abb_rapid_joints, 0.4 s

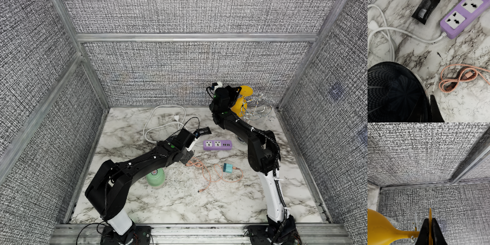R joints 23 136 113 30 70 -93, 604 -218 281, 68 -73 4, -7 -1 100, 4. L joints -40 95 66 -27 -12 9, 342 62 117, 54 -18 -82, -64 -72 -27, 8. Camera -122 64 893, 64 0 -77, 0 -100 0
T_ROB_R: MoveAbsJ [23.3,135.7,112.8,29.9,70.0,-93.0], vmax, fine, tool0;
T_ROB_R: g_MoveTo 4.2;
T_ROB_L: MoveAbsJ [-40.1,95.3,65.5,-26.6,-12.3,9.0], vmax, fine, tool0;
T_ROB_L: g_MoveTo 7.7;

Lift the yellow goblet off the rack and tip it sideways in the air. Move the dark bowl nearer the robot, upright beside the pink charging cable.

T_ROB_R: g_MoveTo 0.0;
T_ROB_L: MoveAbsJ [-40.1,95.6,65.3,-25.8,-12.4,8.9], vmax, fine, tool0;
T_ROB_L: g_MoveTo 3.8;
